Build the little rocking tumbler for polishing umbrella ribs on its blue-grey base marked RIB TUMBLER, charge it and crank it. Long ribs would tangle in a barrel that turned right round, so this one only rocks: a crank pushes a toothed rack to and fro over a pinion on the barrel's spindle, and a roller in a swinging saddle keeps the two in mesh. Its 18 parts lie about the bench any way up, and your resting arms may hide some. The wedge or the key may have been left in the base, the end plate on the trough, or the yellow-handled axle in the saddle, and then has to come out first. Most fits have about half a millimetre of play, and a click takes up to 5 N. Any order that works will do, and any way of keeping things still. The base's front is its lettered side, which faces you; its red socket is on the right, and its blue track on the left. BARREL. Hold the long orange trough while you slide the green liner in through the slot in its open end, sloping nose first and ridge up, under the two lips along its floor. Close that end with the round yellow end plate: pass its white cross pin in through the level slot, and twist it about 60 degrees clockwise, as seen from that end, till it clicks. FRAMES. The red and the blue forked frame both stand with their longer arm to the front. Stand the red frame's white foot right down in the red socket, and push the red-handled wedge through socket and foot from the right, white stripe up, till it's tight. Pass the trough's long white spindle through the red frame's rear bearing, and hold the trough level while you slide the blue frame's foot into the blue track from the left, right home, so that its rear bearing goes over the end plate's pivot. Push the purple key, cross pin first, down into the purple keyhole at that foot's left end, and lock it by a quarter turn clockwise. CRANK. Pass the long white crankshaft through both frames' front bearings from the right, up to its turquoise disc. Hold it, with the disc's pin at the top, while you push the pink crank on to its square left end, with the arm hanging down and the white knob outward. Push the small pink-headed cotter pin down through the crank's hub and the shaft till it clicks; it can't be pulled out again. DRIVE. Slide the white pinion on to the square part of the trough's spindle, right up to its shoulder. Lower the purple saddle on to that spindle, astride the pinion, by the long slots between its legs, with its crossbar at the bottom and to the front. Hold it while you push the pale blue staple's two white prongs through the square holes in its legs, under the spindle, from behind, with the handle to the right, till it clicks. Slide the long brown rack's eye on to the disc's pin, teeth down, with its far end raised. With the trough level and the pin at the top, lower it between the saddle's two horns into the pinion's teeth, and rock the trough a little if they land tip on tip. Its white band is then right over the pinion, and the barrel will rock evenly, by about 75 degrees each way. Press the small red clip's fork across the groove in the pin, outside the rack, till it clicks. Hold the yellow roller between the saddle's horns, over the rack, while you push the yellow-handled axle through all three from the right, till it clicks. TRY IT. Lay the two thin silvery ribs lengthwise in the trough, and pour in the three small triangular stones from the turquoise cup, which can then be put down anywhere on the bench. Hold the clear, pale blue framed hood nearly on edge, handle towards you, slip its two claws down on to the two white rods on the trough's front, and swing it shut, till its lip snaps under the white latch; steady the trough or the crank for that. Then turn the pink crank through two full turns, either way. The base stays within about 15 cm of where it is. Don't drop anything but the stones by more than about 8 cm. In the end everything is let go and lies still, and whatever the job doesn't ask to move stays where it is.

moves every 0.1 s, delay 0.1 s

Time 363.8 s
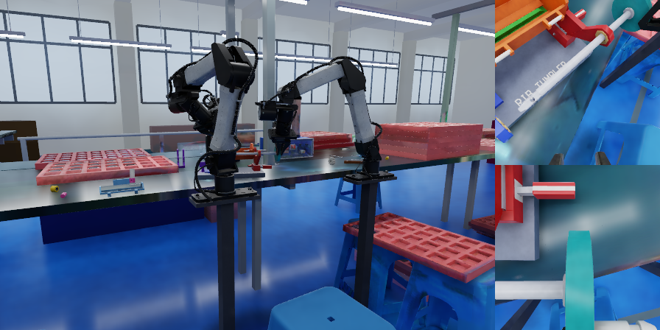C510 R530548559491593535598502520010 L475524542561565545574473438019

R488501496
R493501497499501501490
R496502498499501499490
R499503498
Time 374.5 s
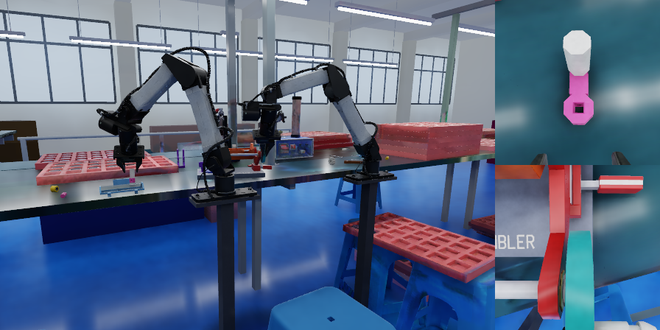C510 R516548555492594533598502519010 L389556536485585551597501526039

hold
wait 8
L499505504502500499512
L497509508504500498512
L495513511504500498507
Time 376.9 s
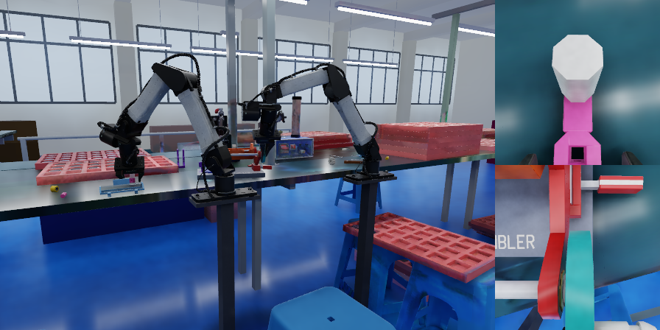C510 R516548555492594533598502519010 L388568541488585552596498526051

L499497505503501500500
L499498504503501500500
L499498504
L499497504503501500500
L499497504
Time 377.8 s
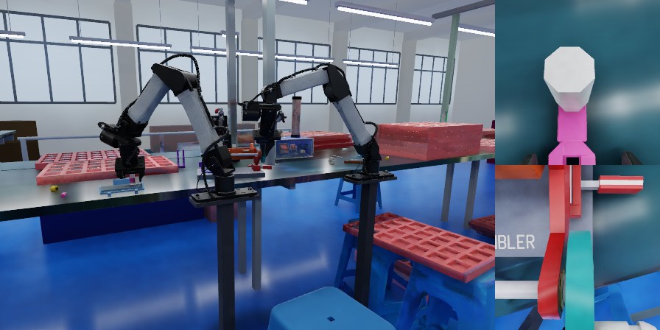C510 R516548555492594533598502519010 L388568542489583554597497525051

L497498500
L498498500
L498498499
L498499499
L498499500
L498499500
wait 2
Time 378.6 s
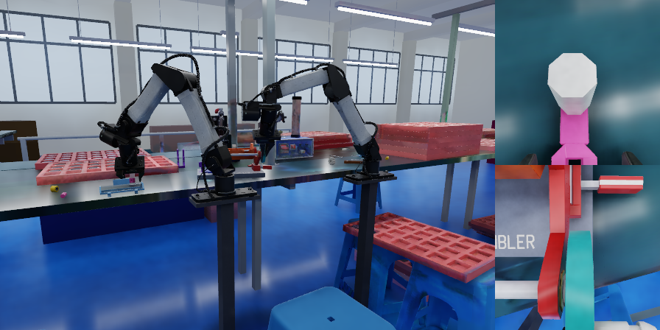C510 R516548555492594533598502519010 L388567543488583554597497525051

hold
hold
L500501499499500500469
L500501499499500500469
L500501499499500500484
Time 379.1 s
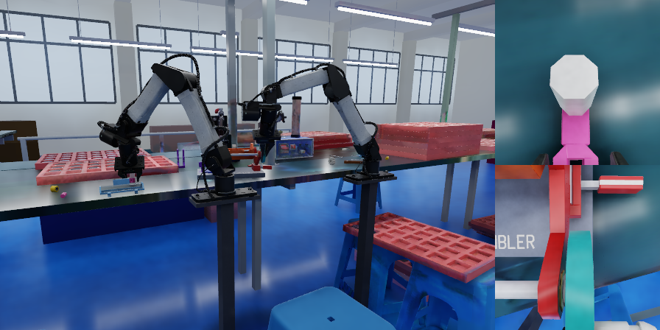C510 R516548555492594533598502519010 L388567543488583554597497525024

hold
hold
hold
L501500499500500500476
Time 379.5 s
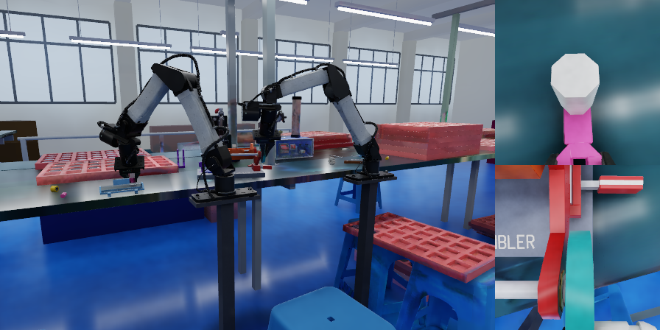C510 R516548555492594533598502519010 L387567543488583554597497525024

L501501499500500500476
L501501499500500500477
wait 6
R502500500 L504494498499500498490
R504501501500500499491 L507487497499499497490
R503500501 L509476498499499495490
R503500501 L509464499500498494490
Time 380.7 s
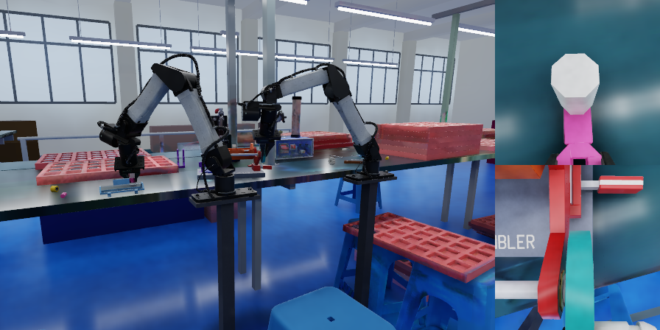C510 R516548555492594533598502519010 L388567543489583554597496525024

R503500501 L517462502501494489490
R503500501 L522462505502491485490
R503500501 L530470507502488480490
R503500501 L536476511503488476490
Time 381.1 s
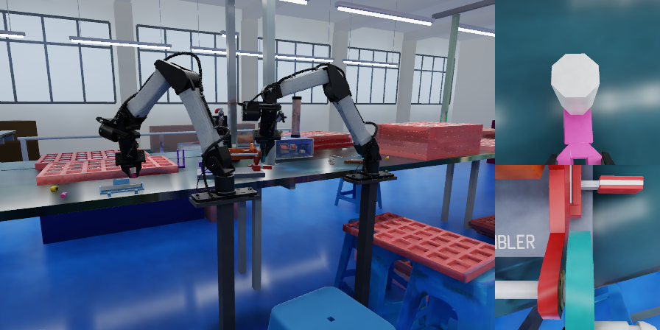C510 R516548555492594533598502519010 L391562542495585553594486532023

R503501501 L540479512502488475490
R503500501 L539478512502487475490
R503500501 L538476512501487475490
R503500501 L537475511501487475490
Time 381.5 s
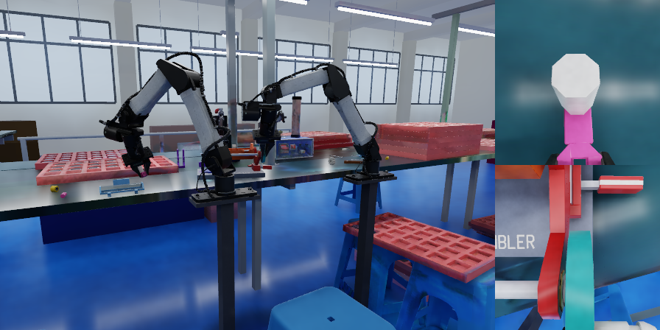C510 R516548555492594533598502519010 L401562544509585552583465543023

R503500501 L538474511500487475490
R503500501 L539474510499486475490
R503500501 L540474509497486474490
R503500501 L539473509497486475490
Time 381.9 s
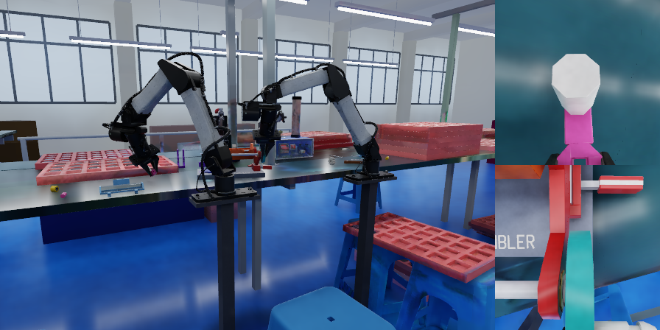C510 R516548555492594533598502519010 L409561546521583551568450554023

R503500501 L538472508496486475490
R503500501 L539472507495486475490
R503500501 L539471507494487475490
R503500501 L539471507493487475490
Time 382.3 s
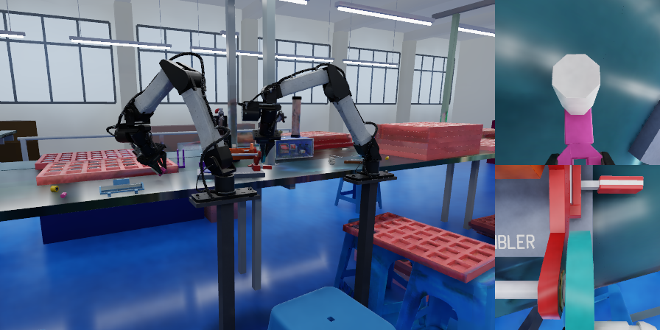C510 R516548555492594533598502519010 L418559548532581550548441565023

R503500501 L539471506492487475490
R503500501 L540471505491486474490
R503500501 L540472503490486474490
R503500501 L540471503489486474490
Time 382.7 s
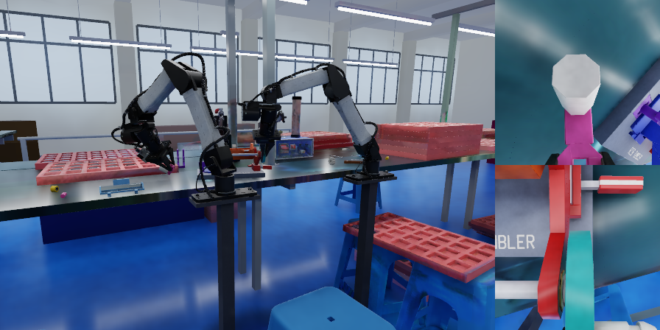C510 R516548555492594533598502519010 L426556550542577547528439574023

R503500501 L539471502488486474490
R503500501 L539470502488487475490
R503501501 L538470502487487475490
R503500501 L538470502486487475490
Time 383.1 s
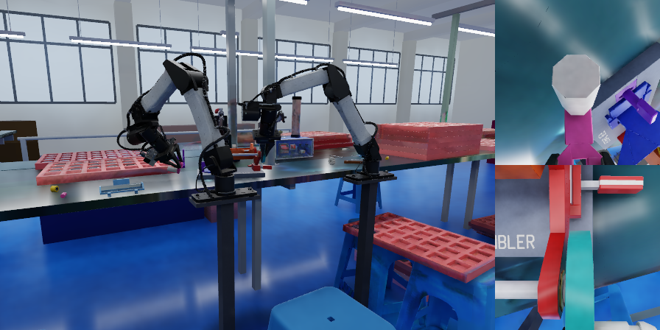C510 R516548555492594533598502519010 L435554551552573545507445583023

R503500501 L537470502486488476490
R503500501 L536471502486488478490
R503500501 L534474502489491482490
R503501501 L532476502492493486490
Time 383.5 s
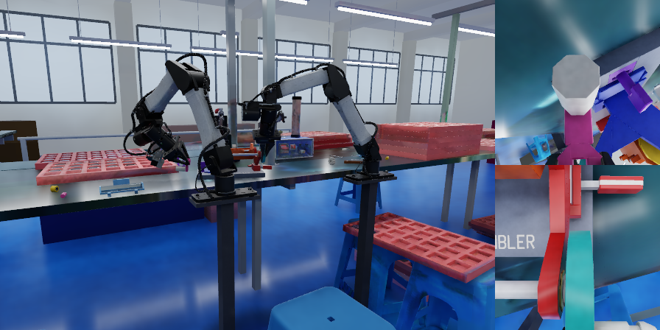C510 R516548555492594533598502519010 L442551552559569542491455589023

R503500501 L530478501495495489490
R503500501 L527480498496496491490
R503500501 L525482496497497492490
R503500501 L523484496498498494490
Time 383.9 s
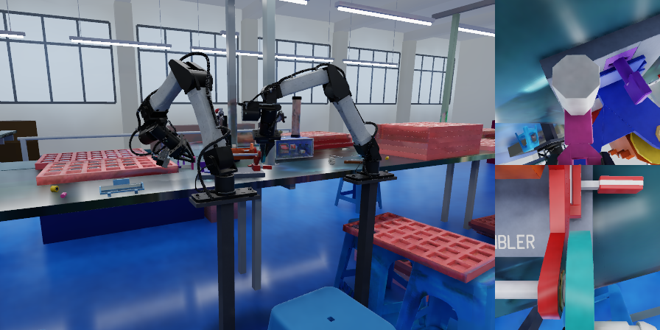C510 R516548555492594533598502519010 L446549554561568541486458590023

R503500501 L523485496498500495490
R503500501 L523485497499500496490
R503500501 L521486497500500496490
R503500501 L518487496500500496490
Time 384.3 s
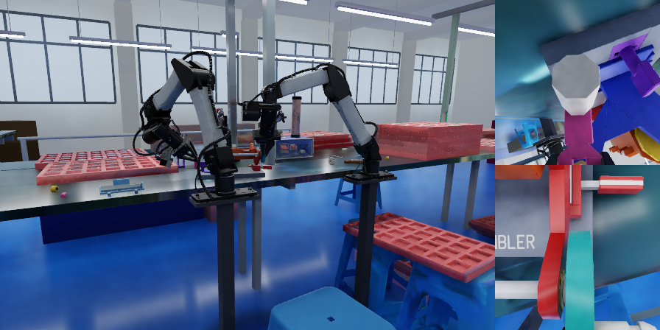C510 R516548555492594533598502519010 L450549553562568540486459590023

R503500501 L514487497500499496490
R503500501 L512487498500499496490
R503500501 L512487498500499496490
R503500501 L513487497500499496490
R503500501 L513487497500499496490
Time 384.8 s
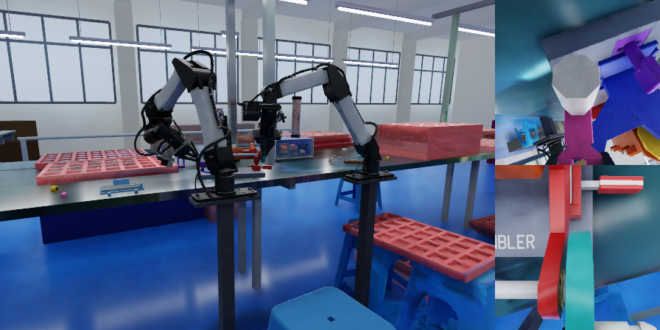C510 R516548555492594533598502519010 L450548553562567540486459590023

R503500501 L511489497500500496490
R503500501 L508492497499500497490
R503500501 L507496496498500496490
R503500501 L505497497498500497490
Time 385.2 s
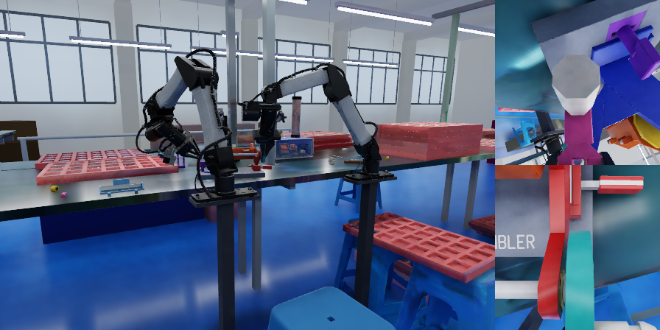C510 R516548555492594533598502519010 L452546553563566542485458590023

R503500501 L504498497
R503500501 L502499498
R503500501
R503500501
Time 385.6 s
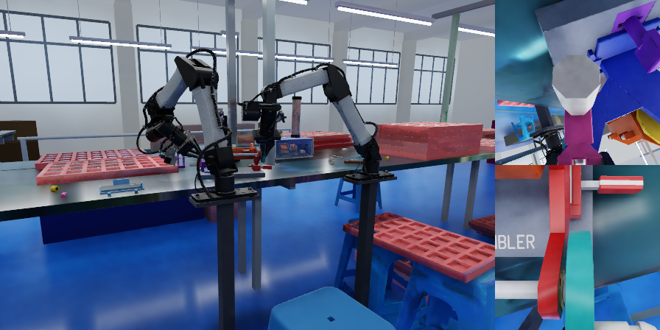C510 R516548555492594533598502519010 L453545553564565541484460590023

R503500501
R503500501
R503500501 L502501500
R503500501 L505500501501500502490
R503501501 L506500501
R503500501 L503500503
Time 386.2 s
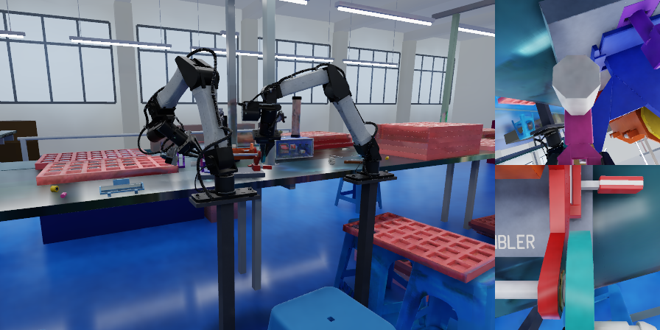C510 R516548555492594533598502519010 L456545552565565540484461591023

R503500501 L497502504502499503490
R503500501 L496503504
R503500501 L496503504
R503501501 L496503504
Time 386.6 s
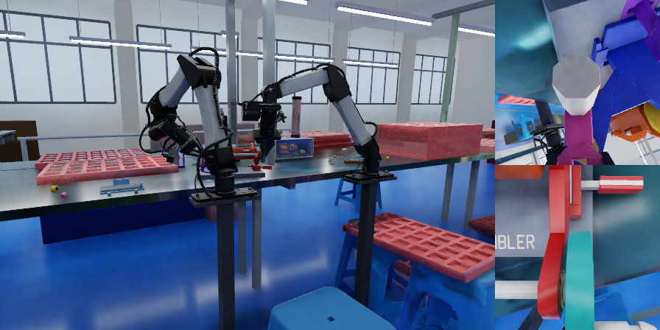C510 R516548555492594533598502519010 L456545552564566540484461590023

R503500501 L496503504
R503500501 L497503504
R503500501 L497502504
R503500500 L497501503
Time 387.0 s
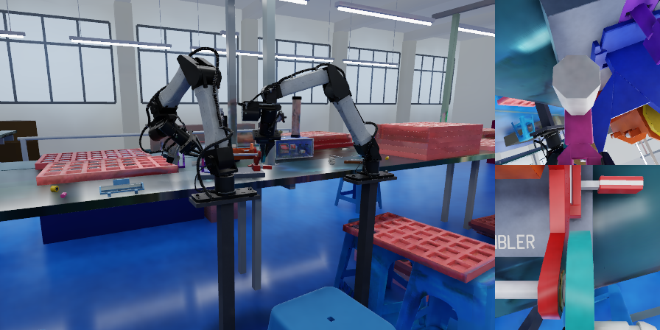C510 R516548555492594533598502519010 L456545552563566541484460590023

R503501500 L498500502
R503500500
R503500500
R503501500
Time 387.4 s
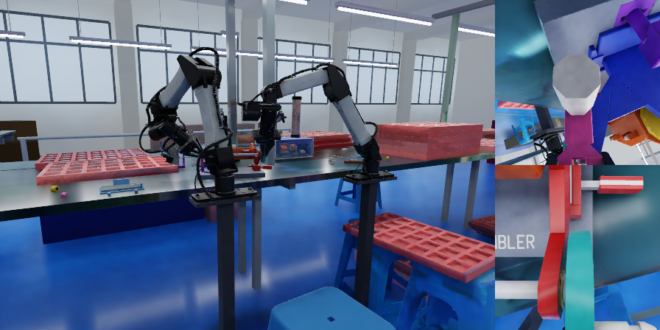C510 R516548555492594533598502519010 L455545553563566541484459590023

R503501500
R503501500 L501500501
R503501500 L502500502
R503500500 L504499503
R502500501 L507499502500499499490
R503500501 L509499501
